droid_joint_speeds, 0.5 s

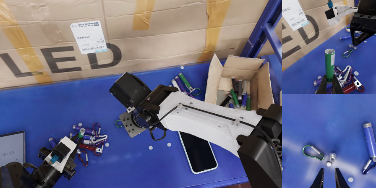R joints 37 112 76 -36 6 17, 352 18 36, 31 11 -94, 34 -94 0, 21. L joints 19 107 12 76 60 33, 318 184 67, 73 -66 -16, -68 -68 -29, 12. Camera 56 65 748, 47 -9 -88, -20 -98 0

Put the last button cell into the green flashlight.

[0.00, 0.05, -0.02, 0.02, -0.01, 0.00, 0.78, 0.00, 0.00, 0.00, 0.00, 0.00, 0.00, 1.00]
